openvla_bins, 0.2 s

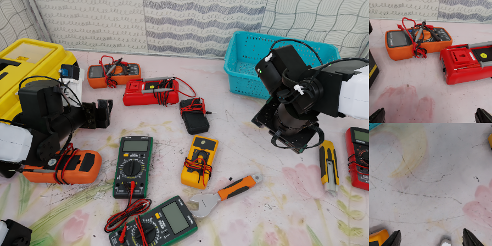R 215 21 572, 15 27 95, 75 59 -29, 65. L -244 -54 662, 17 -41 90, 99 8 -15, 93. Camera 560, 1 -66 -75

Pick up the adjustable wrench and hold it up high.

115 140 124 109 129 148 178 128 128 128 128 128 128 255
